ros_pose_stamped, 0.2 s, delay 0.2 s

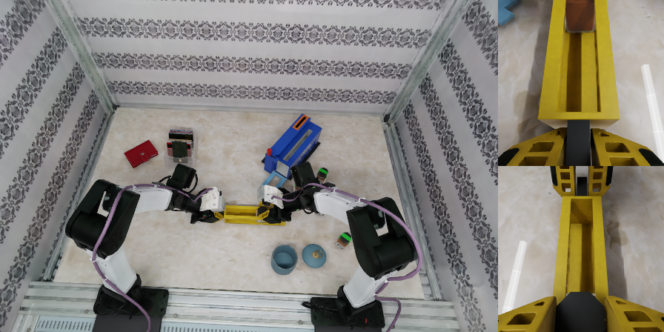R 273 -58 69, -1 78 -62, 100 3 2, 30. L 273 77 30, 2 -76 -65, -100 0 -2, 12. Camera -121 -27 954, 53 2 -85, 5 -100 1
right_pose: {position: {x: 0.2733, y: -0.0581, z: 0.0691}, orientation: {x: -0.625, y: -0.649, z: -0.309, w: 0.305}}
right_gripper: {position: 0.0297}
left_pose: {position: {x: 0.2735, y: 0.0775, z: 0.0299}, orientation: {x: 0.641, y: -0.645, z: 0.302, w: 0.286}}
left_gripper: {position: 0.0120}

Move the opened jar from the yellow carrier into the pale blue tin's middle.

right_pose: {position: {x: 0.2711, y: -0.0811, z: 0.0627}, orientation: {x: -0.641, y: -0.654, z: -0.288, w: 0.280}}
right_gripper: {position: 0.0000}
left_pose: {position: {x: 0.2716, y: 0.0784, z: 0.0290}, orientation: {x: 0.649, y: -0.641, z: 0.290, w: 0.288}}
left_gripper: {position: 0.0000}
